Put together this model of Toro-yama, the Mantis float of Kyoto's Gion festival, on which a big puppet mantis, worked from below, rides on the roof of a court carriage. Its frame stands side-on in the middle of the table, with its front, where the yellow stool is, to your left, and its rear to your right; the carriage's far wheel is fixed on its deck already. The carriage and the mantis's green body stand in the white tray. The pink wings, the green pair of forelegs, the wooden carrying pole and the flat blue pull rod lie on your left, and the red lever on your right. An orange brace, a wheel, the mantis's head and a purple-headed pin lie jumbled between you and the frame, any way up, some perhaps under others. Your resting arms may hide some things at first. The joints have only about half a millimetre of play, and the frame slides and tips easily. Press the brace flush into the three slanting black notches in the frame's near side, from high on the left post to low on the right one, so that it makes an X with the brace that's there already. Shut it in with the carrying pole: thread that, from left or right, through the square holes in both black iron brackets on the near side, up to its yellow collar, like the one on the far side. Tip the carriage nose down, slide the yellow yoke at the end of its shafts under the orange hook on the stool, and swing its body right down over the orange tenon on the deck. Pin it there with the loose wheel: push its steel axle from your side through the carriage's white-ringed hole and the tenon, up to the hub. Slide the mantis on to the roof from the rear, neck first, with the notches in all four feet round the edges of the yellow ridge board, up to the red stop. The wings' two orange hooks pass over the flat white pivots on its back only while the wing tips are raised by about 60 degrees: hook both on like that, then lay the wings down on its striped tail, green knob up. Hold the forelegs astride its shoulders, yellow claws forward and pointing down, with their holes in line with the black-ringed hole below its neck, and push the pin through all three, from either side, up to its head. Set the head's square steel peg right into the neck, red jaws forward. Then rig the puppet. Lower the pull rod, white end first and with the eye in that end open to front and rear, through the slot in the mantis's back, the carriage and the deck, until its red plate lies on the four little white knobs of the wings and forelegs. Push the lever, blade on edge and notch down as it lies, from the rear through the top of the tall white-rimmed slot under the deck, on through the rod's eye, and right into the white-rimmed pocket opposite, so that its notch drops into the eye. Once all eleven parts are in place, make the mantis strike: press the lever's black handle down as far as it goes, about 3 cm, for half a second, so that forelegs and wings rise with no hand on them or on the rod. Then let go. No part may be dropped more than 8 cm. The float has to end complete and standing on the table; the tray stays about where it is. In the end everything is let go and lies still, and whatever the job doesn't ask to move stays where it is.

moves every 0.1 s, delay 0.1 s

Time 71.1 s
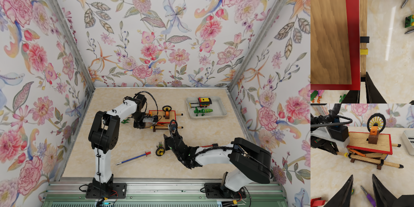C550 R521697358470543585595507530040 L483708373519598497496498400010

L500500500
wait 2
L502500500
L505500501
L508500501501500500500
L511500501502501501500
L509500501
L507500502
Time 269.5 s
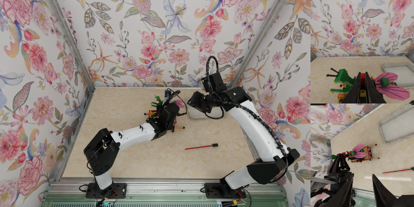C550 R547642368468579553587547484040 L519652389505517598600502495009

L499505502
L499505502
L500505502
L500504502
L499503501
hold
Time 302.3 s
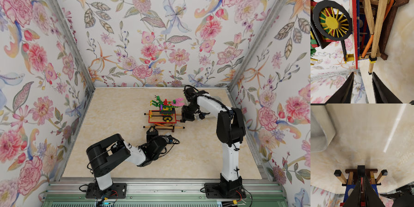C550 R546705385475597501500501400004 L498699366497530595501596470039

R497517503
R497519502
R497519502
R498516502
R498512502
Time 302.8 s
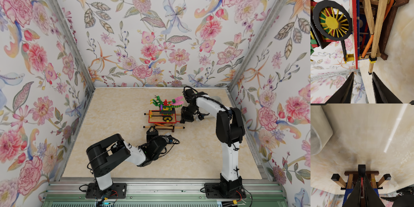C550 R546708385474597501500501400004 L498699366497530595501596470039

R499511501
R499510501
R499510501
R499509501
R499506500
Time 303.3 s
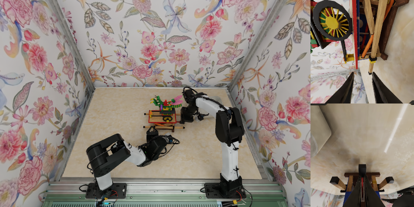C550 R545709386474597501500501400004 L498699366497530595501596470039

R500506500
R500506500
R500506500
R500506500
R500506500
R500506500
R500506500
R500506500
R500506500
R500506500
R502494500
R504483501
R505475501
R506468501
R507460499500500500536
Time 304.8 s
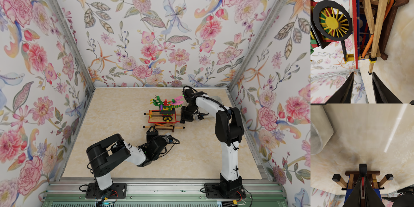C550 R545707386474597501500501400004 L498699366497530595501596470039

R507454497500500500536
R507449496500500500520
R507445495
R507457493
R507471492
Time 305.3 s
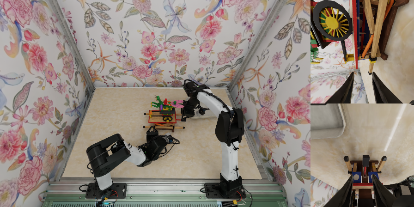C550 R545694388474597502500502400040 L498699366497530595501596470039

R508483490
R508485493
R506484496
R506484497
R505484499
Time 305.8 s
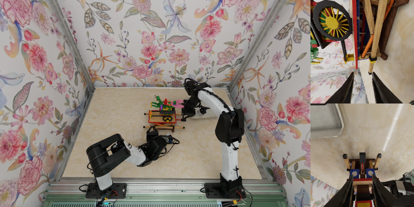C550 R545692386475597499500499400040 L498699366497530595501596470039

R504485500
R503487501
R501490500
R499495501
hold
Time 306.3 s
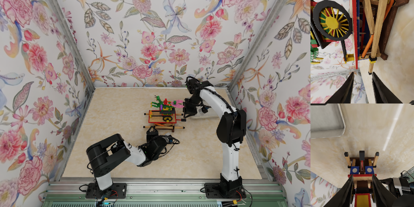C550 R547688385474597501500501400040 L498699366497530595501596470039

R499502501
R499503501
R499502501
R499502501
R499503501
R499503501
R499502500
R499502500
R499502501
R500502501
R500502501
R500502501
R500502501
R499502501 L514494498503501500467
R500502500 L528488497506502501467
R500502501 L527488498506502501483
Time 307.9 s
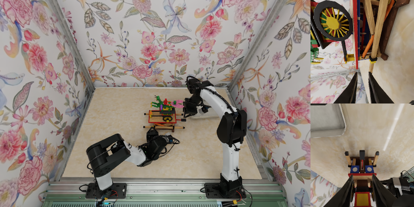C550 R547688385474597501500501400040 L499698367497529596502596471013

R500502500 L531487497508502502500
R500502500 L530487497509501504500
R500502500 L533486498509500504500
R500502500 L533485498509501503500
R500502500 L527486499508500502500
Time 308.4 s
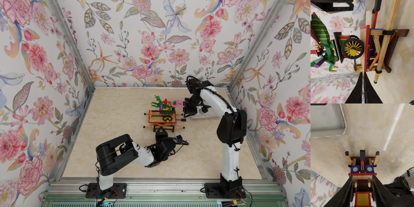C550 R546688386474597501500502400040 L513692366502519598500598481002

R500502500 L521490500507499503500
R500502500 L516494500506499503500
L511498503504500503500
L506500506503500502500
L504501508
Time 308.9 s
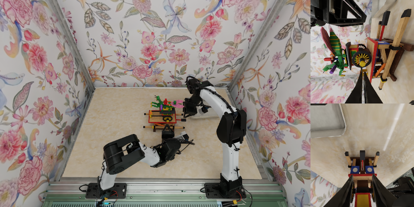C550 R546688386474597501500501400040 L520688367502512599499599488002

L504502507
L503503508
L504505509
L504506510
L504507509
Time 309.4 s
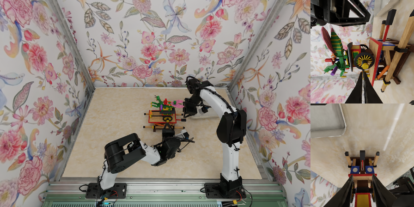C550 R546688386474597501500501400040 L520687369501510599500599490002

L504506506
L505506503
L505506502
L505506502
L505507502
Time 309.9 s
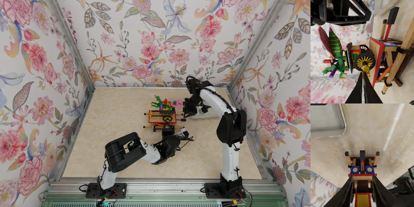C550 R546688386474597501500501400040 L520687371501510599500599490002

L504506501
L502503501
hold
hold
hold
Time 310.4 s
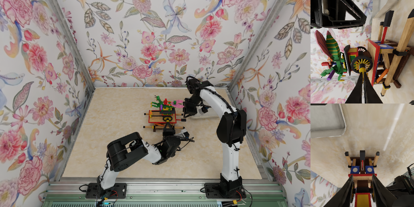C550 R546688386474597501500501400040 L521688371503511599498599489002

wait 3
L500501502
L500500504
L500501505
L500501506
L500501504
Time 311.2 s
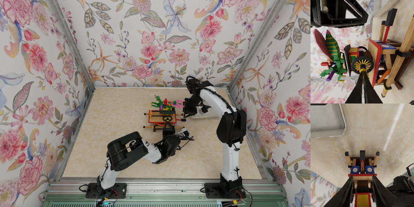C550 R546688386474597501500501400040 L521688372502511599499599489002

L500501503
L500500500
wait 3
L500500493
L501499486
L500499479500500500538
L499499475500500500538
L495498475500499500521
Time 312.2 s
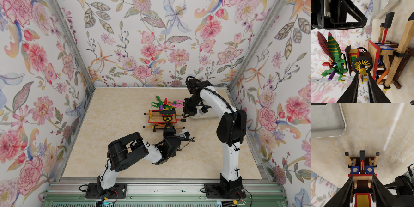C550 R546688386474597501500501400040 L523689370503511599498599489029

L493495483
L491492486500497498500
L491492487500497498500
L492493485
L492495484
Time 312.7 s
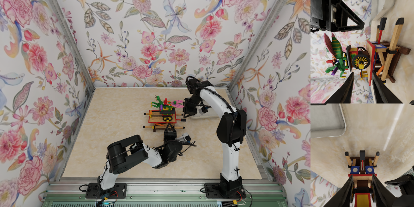C550 R546688386474597501500501400040 L523689365504511599498599489039

L492496484
L491496484
L491495487
L491495490
L491495493
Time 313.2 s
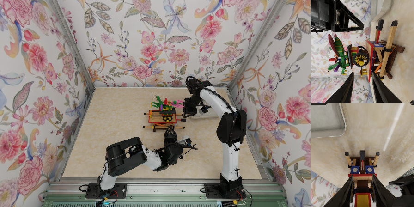C550 R546688386474597501500501400040 L523688362504511599498599489039

L492496494
L492496494
L492496494
L494496495
L497497497
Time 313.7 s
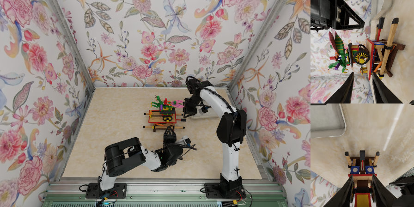C550 R546688386474597501500501400040 L522688361503511599498599489039

L498500498
hold
hold
hold
hold
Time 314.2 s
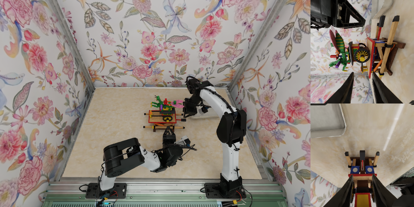C550 R546688386474597501500501400040 L521687360502511599498599489039

hold
hold
hold
hold
hold
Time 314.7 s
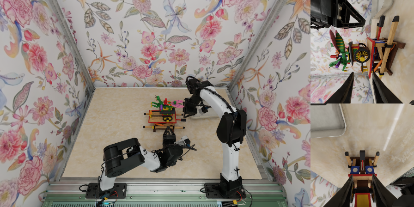C550 R546688386474597501500501400040 L521687360502511599498599489039

hold
hold
hold
hold
hold
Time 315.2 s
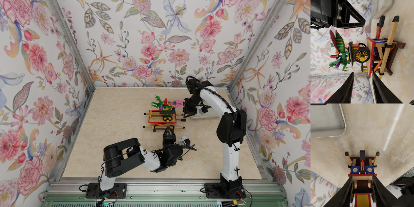C550 R546688386474597501500501400040 L521687360502511599498599489039

done
